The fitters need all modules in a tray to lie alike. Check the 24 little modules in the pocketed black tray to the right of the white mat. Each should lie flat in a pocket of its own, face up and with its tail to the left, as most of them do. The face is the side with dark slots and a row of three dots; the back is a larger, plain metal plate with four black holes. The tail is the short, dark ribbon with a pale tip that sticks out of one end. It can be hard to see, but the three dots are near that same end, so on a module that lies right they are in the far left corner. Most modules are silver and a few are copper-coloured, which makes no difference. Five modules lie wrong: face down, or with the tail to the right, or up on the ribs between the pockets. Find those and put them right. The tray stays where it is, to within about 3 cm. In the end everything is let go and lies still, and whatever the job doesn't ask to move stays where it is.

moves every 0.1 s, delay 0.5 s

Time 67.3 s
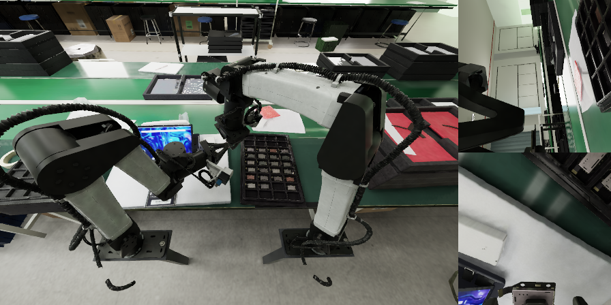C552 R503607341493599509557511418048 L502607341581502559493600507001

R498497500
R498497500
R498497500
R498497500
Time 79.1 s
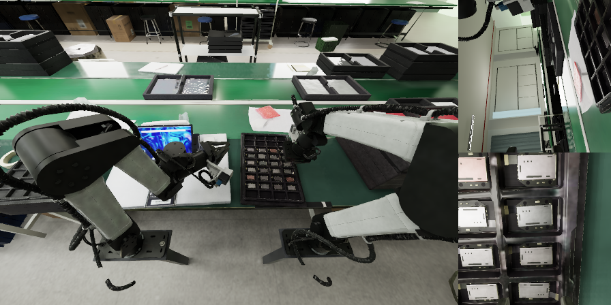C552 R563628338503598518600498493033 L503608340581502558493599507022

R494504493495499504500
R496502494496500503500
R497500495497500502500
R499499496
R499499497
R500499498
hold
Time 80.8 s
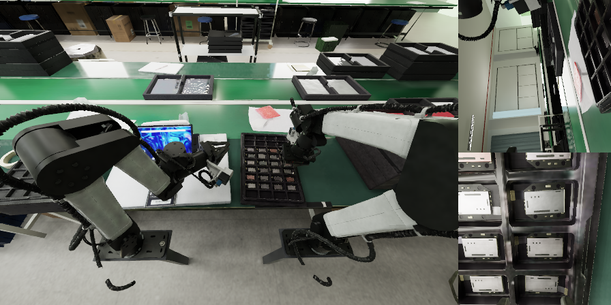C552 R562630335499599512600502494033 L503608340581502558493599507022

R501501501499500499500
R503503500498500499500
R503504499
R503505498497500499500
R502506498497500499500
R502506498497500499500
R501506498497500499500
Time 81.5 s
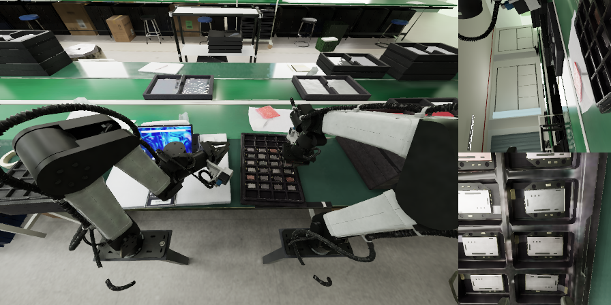C552 R562630335499599511600502494033 L503608340581502558493599507022

R501507498497500499500
R501506498497500499500
R501507498497500499500
R501507497497500499500
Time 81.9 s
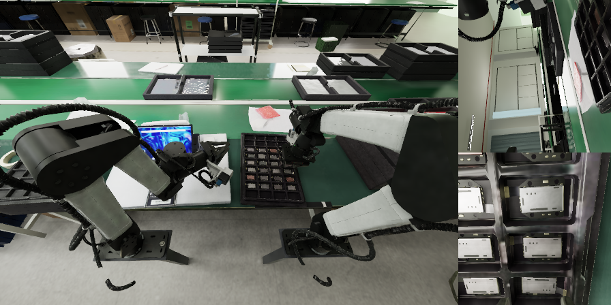C552 R562632335500600508600501494033 L503608340581502558493599507022

R501506498497500499500
R501507497497500499500
R502508497496500499500
R501506497497500499500
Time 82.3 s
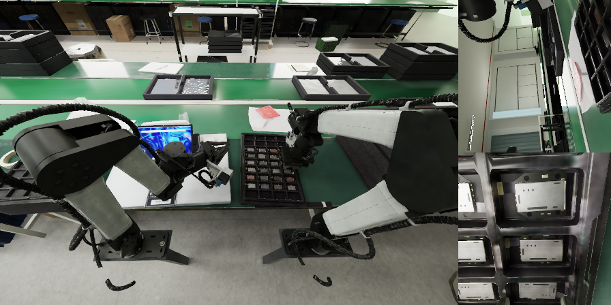C552 R563634334500600504600500494033 L503608340581502558493599507022

R501507497497500499500
R501507497497500499500
R501507497497500499500
R501507497497500499500
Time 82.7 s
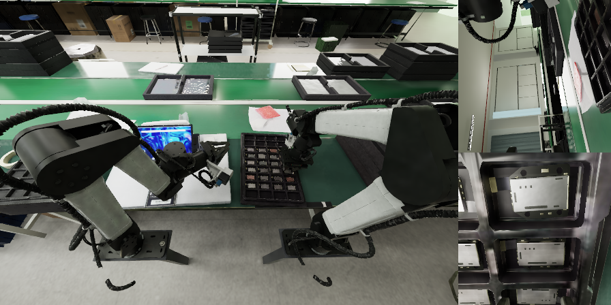C552 R563636333501600501600499494033 L503608340581502558493599507022

R501506497497500499500
R500500500500500500500
hold
hold
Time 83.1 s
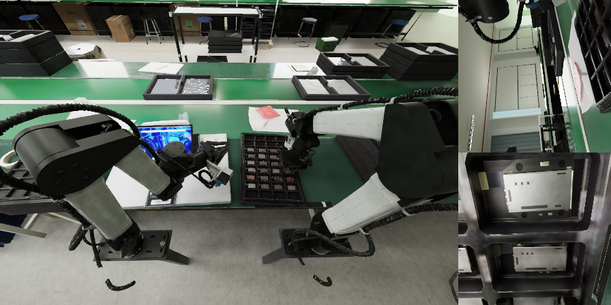C552 R563638332501600497600499494033 L503608340581502558493599507022

hold
R500502500500500500491
R500504500500500500491
R501501499502500500495
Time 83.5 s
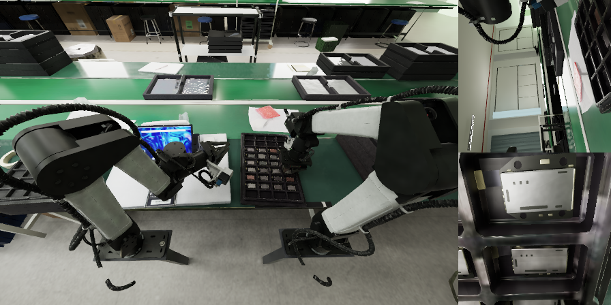C552 R563638332501600496600498494033 L503608340581502558493599507022

R501497499504500500500
R501491499507500500500
R501486499510500500500
R493477502508488501507
R486472504505476502500
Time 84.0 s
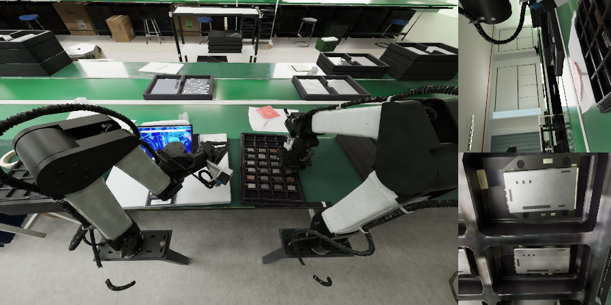C552 R563638332501600496600499494028 L503608340581502558493599507022

R475463507502459503500
R465453509501447504500
R457455507500438504500
R455465503499434503500
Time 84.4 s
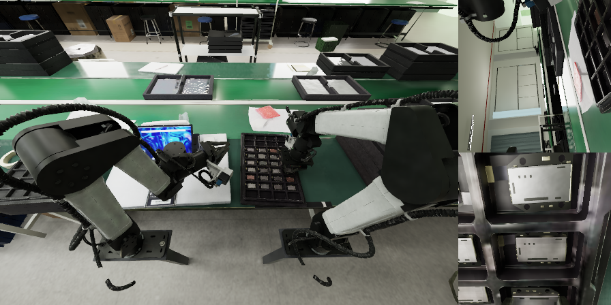C552 R563635332500600501600500494028 L503608340581502558493599507022

R453483499497431503500
R451492500498430503500
R448495504501429504500
R446495507503428506500
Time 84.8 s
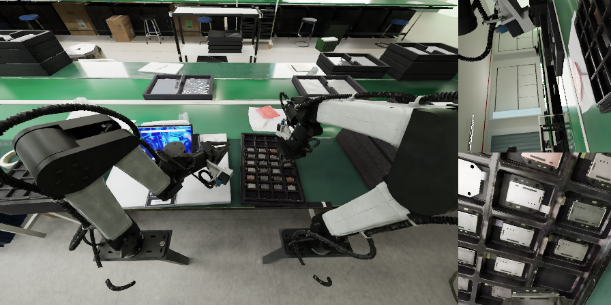C552 R555623338495600507595502531028 L503608340581502558493599507022

R445494508506428507500
R445495508507428508500
R449495506507433508500
R452495504507438508500
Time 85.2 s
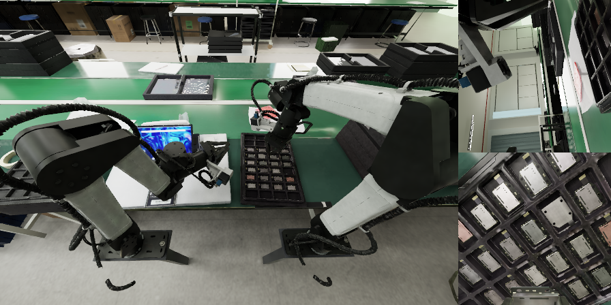C552 R540615342489599503556504583028 L503608340581502558493599507022

R464495498505453506500
R473495493502466504500
R482496488500480502500
R487496487498489501500
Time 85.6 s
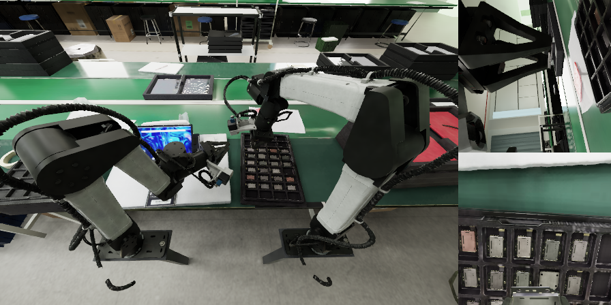C552 R523613347482598500489498599028 L503608340581502558493599507022

R490498487497494501500
R492498489497496501500
R493499491497497501500
R493499492497498501500
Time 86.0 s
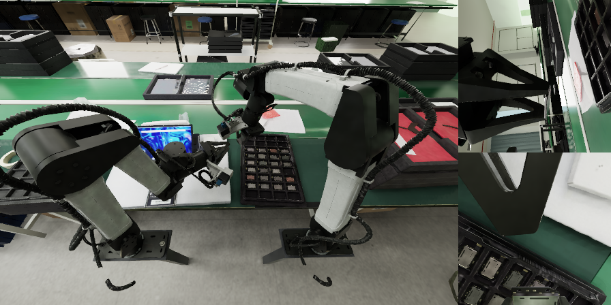C552 R513611349477597499448489585028 L503608340581502558493599507022

R494499493498498501500
R494499493498498501500
R494500493498498501500
R494500493498498501500
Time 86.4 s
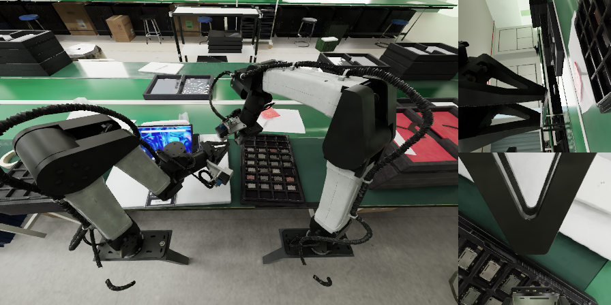C552 R512611348477597497443489582028 L503608340581502558493599507022

R494500493498498501500
R494500493498498501500
R494500493497498501500
R495500493498498501500
R497500495
R498501497
R498501497
R498501497
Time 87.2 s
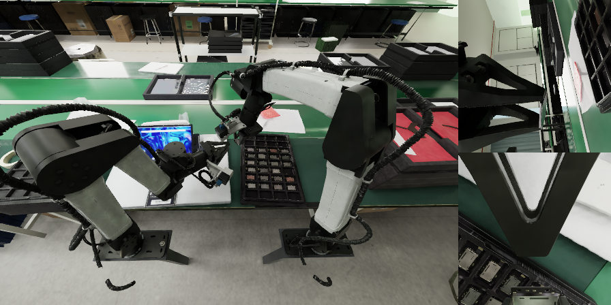C552 R511610347477597497443489581028 L503608340581502558493599507022

R498501497
R499501497
R499501497
R499501498
R499501498
R499501498
R499501498
R499501498
R499501498
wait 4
R498500498
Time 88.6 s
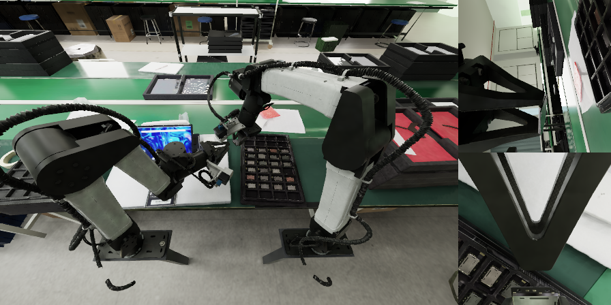C552 R510610346476597496442489581028 L503608340581502558493599507022

R496500497
R493499495
R491499494
R490498494
R490498494499503499500
R491497495500504499500
R491497496500504500500
R492497498500504500500
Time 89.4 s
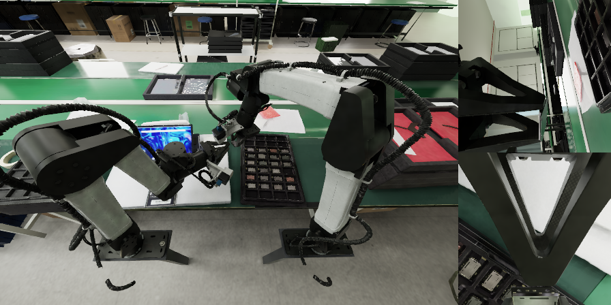C552 R508610344476597495440489579028 L503608340581502558493599507022

R494497499501504500500
R496497501501504500500
R497498502501503500500
R498498502 L500500500500500500477
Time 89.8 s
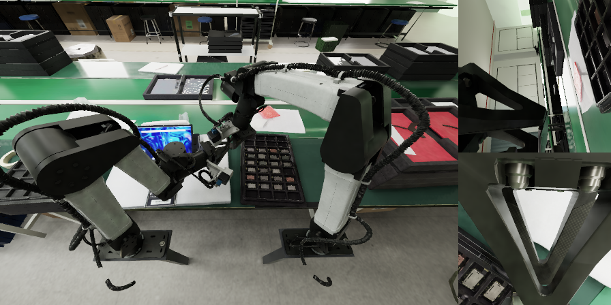C552 R505610341476597493439490579028 L503608340581502558493599507022

R498498502 L500500500500500500477
R498498502 L500498500501500499493
R498499501 L500495500
R498499502 L500495500
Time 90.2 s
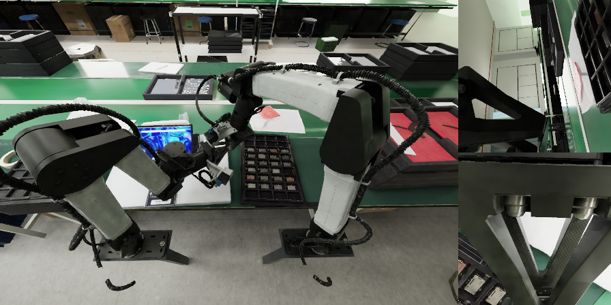C552 R504610340476597493440491579028 L503608340581502558493599507022

R498499501 L500495500
R498499501501502500521 L500495500
R498499502501502500521 L500495500
R498499502501502500512 L500498500
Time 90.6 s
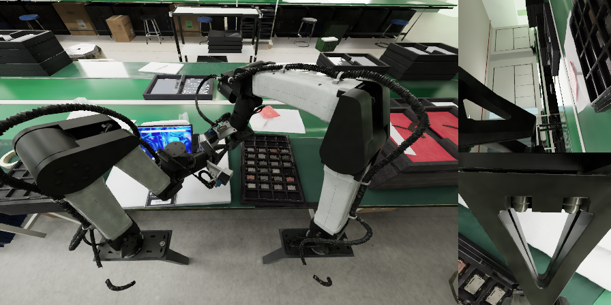C552 R503609340476597494440491579028 L503609341581504559491600505001

R500499503 L500502500
R500499503 L500505500
R500499503 L500507500497500502499
R500492502500504500500 L500507500497500502499
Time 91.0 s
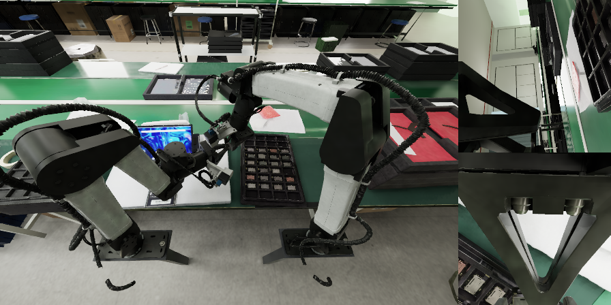C552 R503609340476597494440491579042 L503608341581502559493599507001

R501485502500505500500 L500507500497500502499
R501480502498515499500 L500507500497500502499
R502480501496526497500 L500507500497500502499
R503486499492544495500 L500507500497500502499
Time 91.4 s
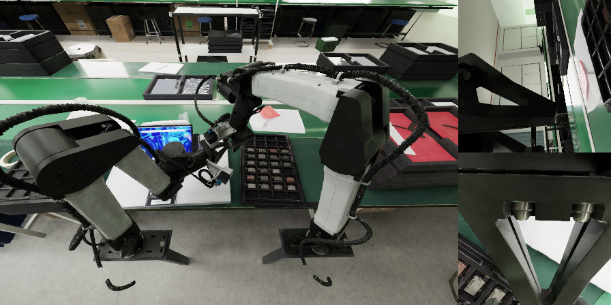C552 R503609340476597494440491579048 L503606341581499559494599509001

R504492499489559493500 L500507500497500502499
R505496501487571493500 L500506500
R505496505488577492500 L500504500
R505496507489581493500
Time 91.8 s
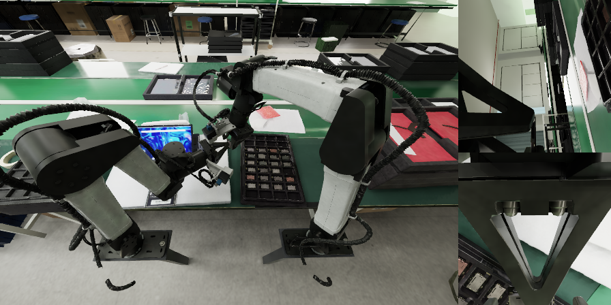C552 R502605341475597495445490583048 L503606341581499559494599509001

R504495508490583493500
R505497508491584494500
R505496509492584494500
R505497509493585495500
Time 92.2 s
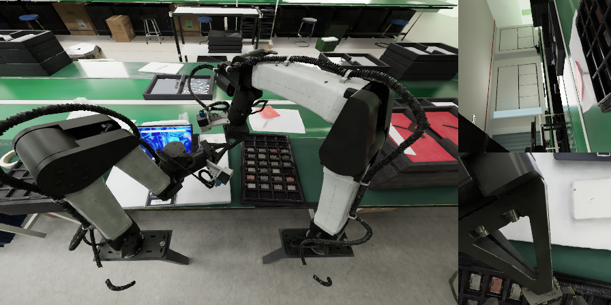C552 R502603339477597495493504600048 L503607341581502559493599507001

R505496510494585496500 L500498500
R505497510495585496500 L500498500
R505496511496585497500
R505496511498584498500
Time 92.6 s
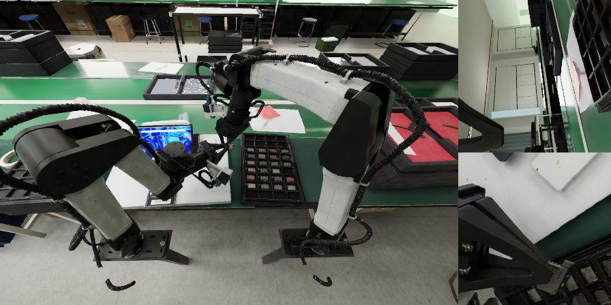C552 R502602339481598497563514576048 L503608341581503559492600506001

R506497511498583498500
R506499511500572498500
R506500512501560498500
R506503512503541497500
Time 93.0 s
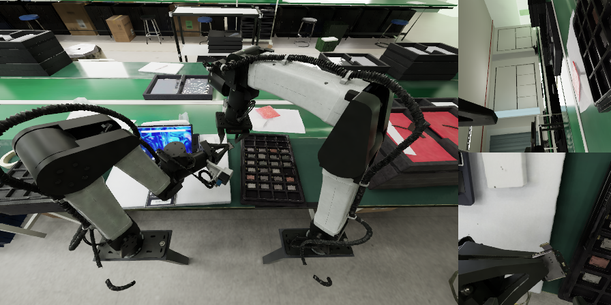C552 R502601339484599500598516508048 L503608341581503559492600506001

R506505512504526497500
R505507511504515497500
R504510511505509497500
R504512511505506497500
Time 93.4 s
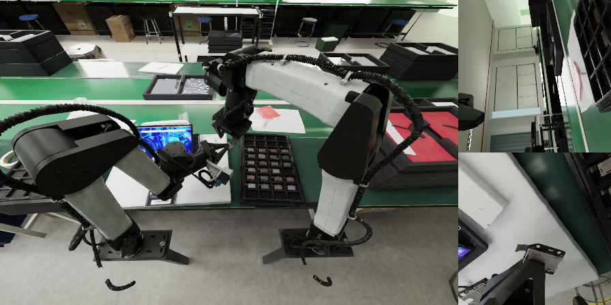C552 R502601339487599504579512440048 L503608341581502559492599507001

R504513511505505496500
R503510512506504497500
R503508512506503497500
R504508512506503497500
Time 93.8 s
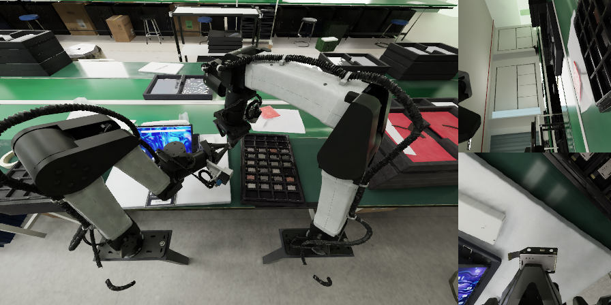C552 R502601339489599505562511422048 L503608341581502559492599507001

R504506511506503497500
R504505511506503497500
R504504511506503497500
R504504511506503497500
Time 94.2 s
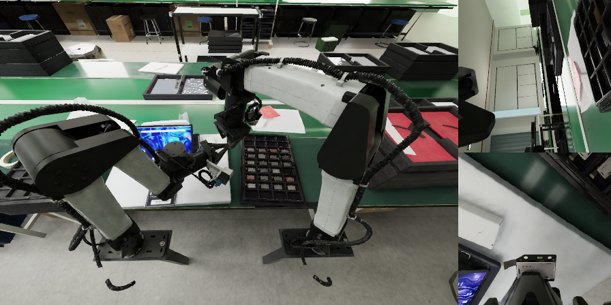C552 R502603339489599504560510421048 L503608341581502559492599507001

R505504511506502497500
R505504511506502497500
R505504510505502497500
R505504510505502497500
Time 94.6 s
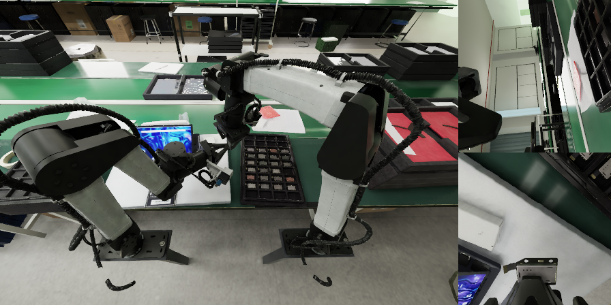C552 R502604339489599504560510420048 L503608341581502559492599507001

R505504510505502497500
R505504510505502497500
R505504510505502497500
R504504509505502497500
R503502508504502498500
R502500505503502499500
R501500504
R501500503
R501500502
R501500502
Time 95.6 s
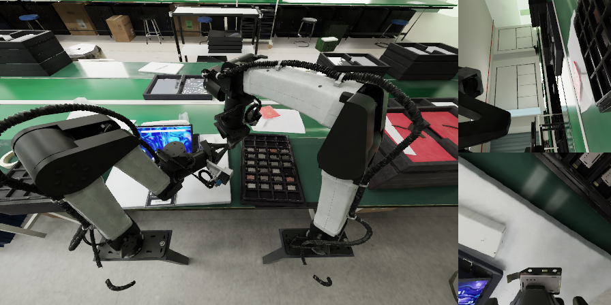C552 R503605341491599507559511420048 L503608341581502559492599507001

R501500502
R501500502
hold
hold
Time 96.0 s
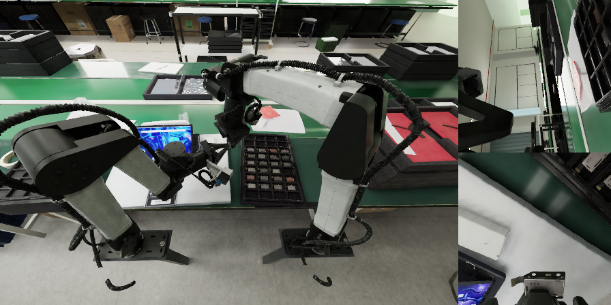C552 R503605342491599509559512420048 L503608341581502559492599507001

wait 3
R501505497499499499500
R500510494498497497500
R500510494498497497500
R498508497498498498500
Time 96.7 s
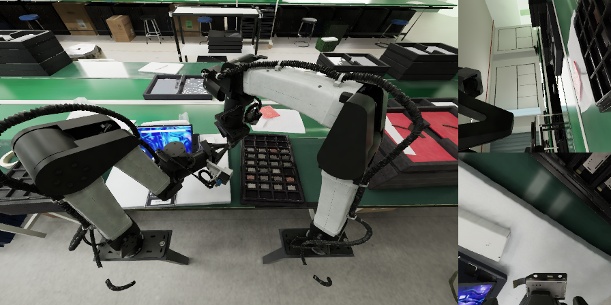C552 R503605342492599510558513420048 L503608341581502559493599507001

R497508498498498498500
R498509498498498498500
R498508498498498498500
R498508498498498498500
R498506498498498499500
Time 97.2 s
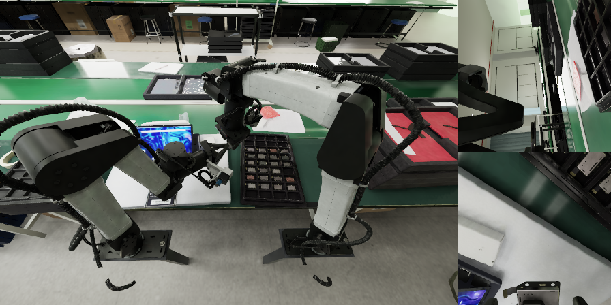C552 R504607341494599508559510420048 L503608341581502559493599507001

R498505498
R498503498
R498503498
R498503498
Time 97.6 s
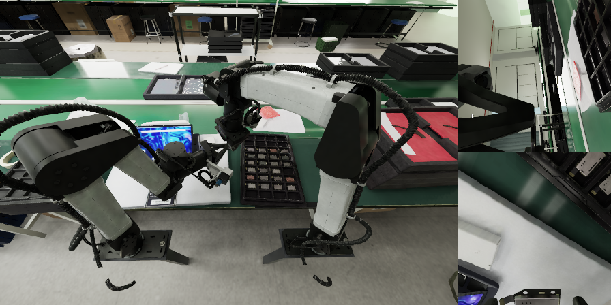C552 R504608341495600507559509420048 L503608341581502559493600507001

R498503498
R498503498
R498503498
R498502498
R498501498
R498499498
R499499498
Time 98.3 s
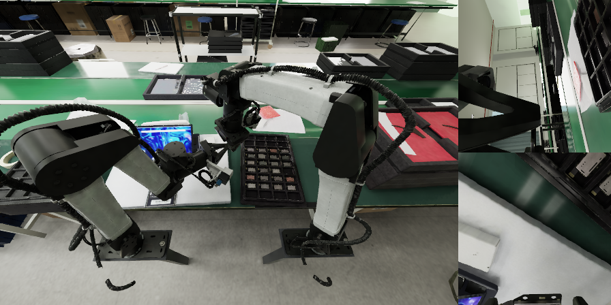C552 R504609341495600506559508420048 L503608341581502559493600507001

hold
hold
hold
hold
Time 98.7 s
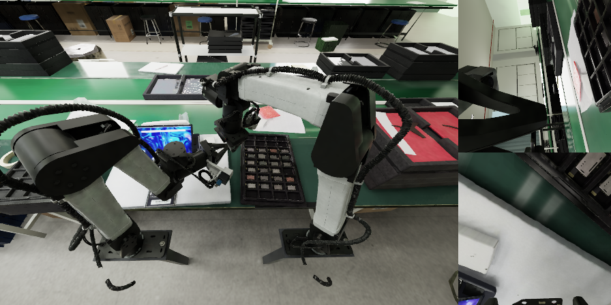C552 R503610341496600506559507420048 L503608341581502559493600507001

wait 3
R499499499500500500476
R499499499500500500476
R500499499500500500488
R500499499500500500495
R500499499500500500495
R500499499500500500495
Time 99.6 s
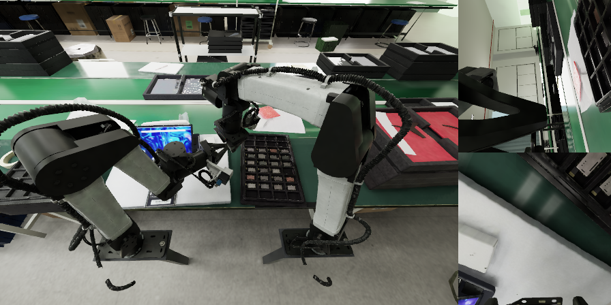C552 R503610341496600506560507420043 L503608341581502559493600507001

R500499499500500500505 L500500500500500500522
L500500500500500500522
L500499500501500499515
R501500498 L500498500
R501499498
R501499498
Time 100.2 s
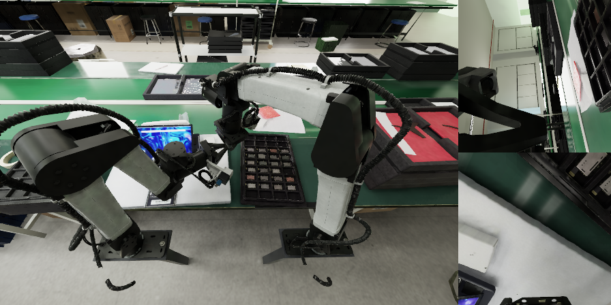C552 R503610341496600506560507420029 L503608341581502559492600506004

R506499502
R511500506
R524502508501496499500
R535504509502493499500
R551508505507485498500
R561507500512478497500
R568509495516471494500 L499500502
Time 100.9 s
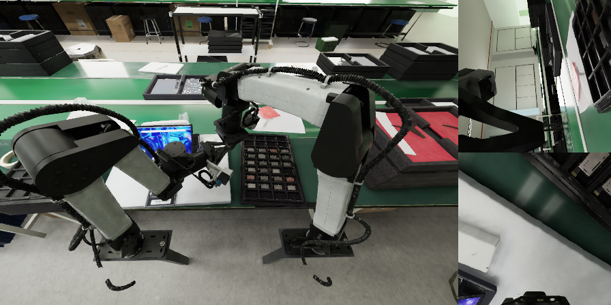C552 R503610341496600506560508421028 L503608340581503558492600506022

R563505504522466496500 L499505501
R561506510525464495500 L500507500498500502500
R561508512526463493500 L500508500497500502500
R560509513526463491500 L500508500497500503500
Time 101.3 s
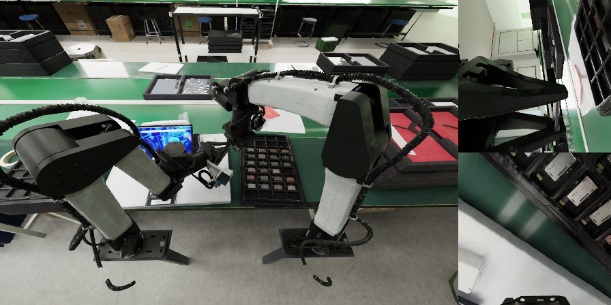C552 R513616341498600505567505426028 L503607340582501557494600507022

R560508513526462489500 L500508500497500503500
R550504517524467489500 L500508500497500503500
R541501518522472490500 L500508500497500503500
R524497521518480492500 L500508500497500503500
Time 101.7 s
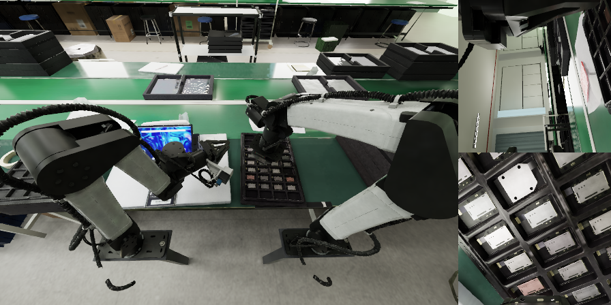C552 R536622333500599513586507450028 L503605340581499558495599509022

R515496521515487495500 L501508499497500503500
R508494521512492498500 L500507499
R507494519511497500500 L500504499
R505493517510499501500 L501502499
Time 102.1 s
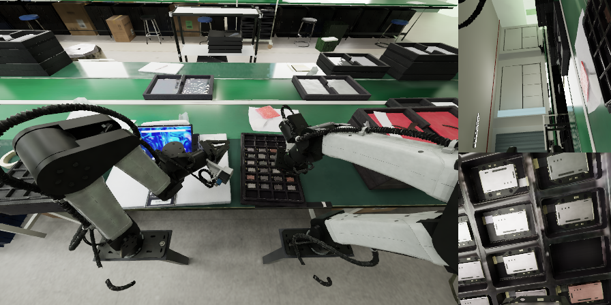C552 R556629330500596527598505481028 L503605341581499558495599509022

R503493515509500501500
R502492515508500502500
R502491514508501502500
R502491513507501502500
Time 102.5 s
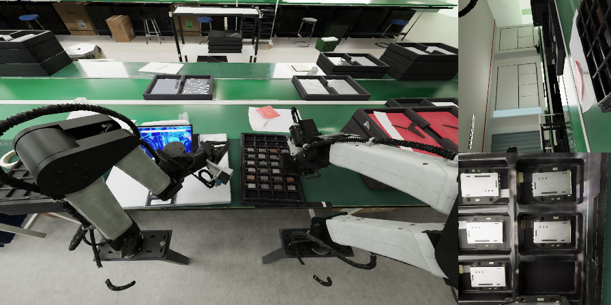C552 R561632331501594533600501495028 L503607341581501559493600507022

R501492512507501502500
R501492512507501502500
R501492512507502502500
R501492512507502502500 L501498499
